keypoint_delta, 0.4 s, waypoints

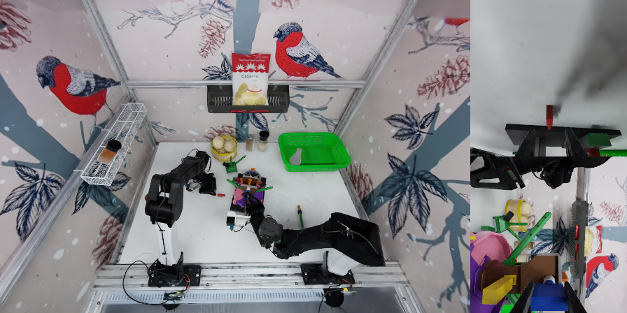R 54 704 378, -34 0 94, 0 -100 0, 29. L -101 854 488, 38 93 -2, 3 1 100, 28. Camera 901, 0 76 65, 100 -1 0

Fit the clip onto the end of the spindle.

R500500500500471500500530500 L513526500500499506498500497
